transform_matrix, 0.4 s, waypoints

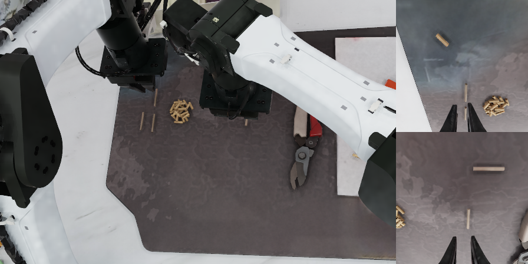R 335 89 47, 7 3 -100, -9 -100 -4, 19. L 389 255 44, -4 0 -100, 0 -100 0, 13. Camera 10 11 719, 39 20 -90, 7 -98 -18
right matrix: 0.994 -0.088 0.067 0.335 -0.090 -0.995 0.034 0.089 0.063 -0.040 -0.997 0.047; gripper: 0.019
left matrix: 0.999 -0.005 -0.040 0.389 -0.005 -1.000 0.001 0.255 -0.040 -0.001 -0.999 0.044; gripper: 0.013

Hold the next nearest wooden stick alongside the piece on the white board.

right matrix: 0.994 -0.092 0.054 0.332 -0.092 -0.996 0.009 0.084 0.053 -0.014 -0.999 0.043; gripper: 0.020
left matrix: 1.000 0.000 0.007 0.393 0.000 -1.000 0.001 0.254 0.007 -0.001 -1.000 0.067; gripper: 0.012
